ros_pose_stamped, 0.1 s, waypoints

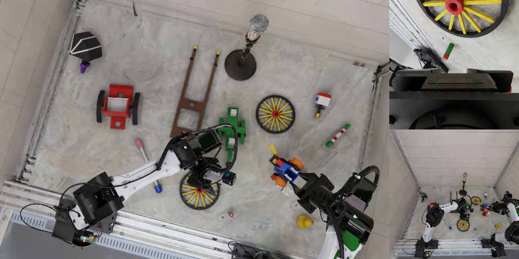R 287 -314 183, 33 46 -82, 87 -49 8, 32. L 204 -90 104, -47 -62 -62, 88 -28 -38, 37. Camera 236 -15 1139, 13 3 -99, 24 -97 0
right_pose: {position: {x: 0.2868, y: -0.3137, z: 0.1826}, orientation: {x: -0.818, y: -0.494, z: -0.272, w: 0.117}}
right_gripper: {position: 0.0316}
left_pose: {position: {x: 0.2044, y: -0.0904, z: 0.1038}, orientation: {x: 0.680, y: 0.591, z: -0.424, w: 0.090}}
left_gripper: {position: 0.0373}

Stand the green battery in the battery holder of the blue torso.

right_pose: {position: {x: 0.2776, y: -0.3191, z: 0.1635}, orientation: {x: -0.832, y: -0.486, z: -0.233, w: 0.129}}
right_gripper: {position: 0.0185}
left_pose: {position: {x: 0.1836, y: -0.1158, z: 0.0699}, orientation: {x: 0.777, y: 0.377, z: -0.485, w: 0.139}}
left_gripper: {position: 0.0341}
